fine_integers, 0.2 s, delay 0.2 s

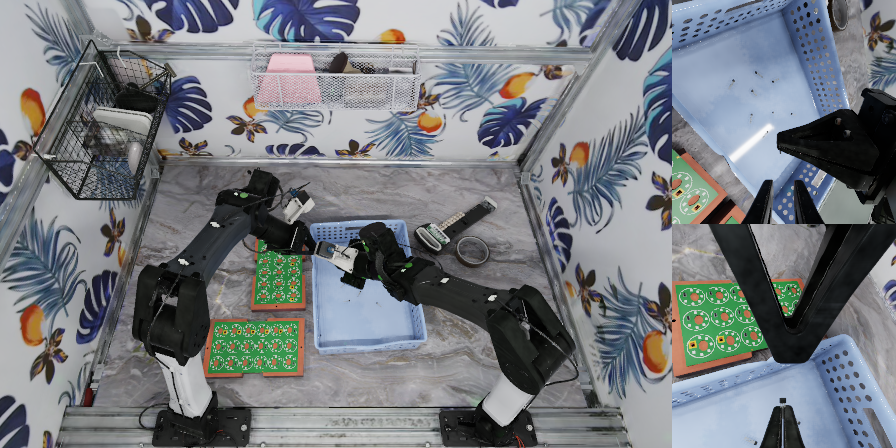R 346 28 127, 44 66 -61, 90 -29 33, 2. L 352 79 166, -2 -72 -69, -35 -64 68, 15. Camera -110 43 981, 55 -2 -84, 0 -100 2
34610,2841,12697,-20012,-16980,-12325,242,35210,7902,16611,23021,-4313,1522,1546

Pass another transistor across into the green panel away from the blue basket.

34822,3049,13515,-19854,-16901,-12668,0,35205,7924,16612,23021,-4318,1524,1610
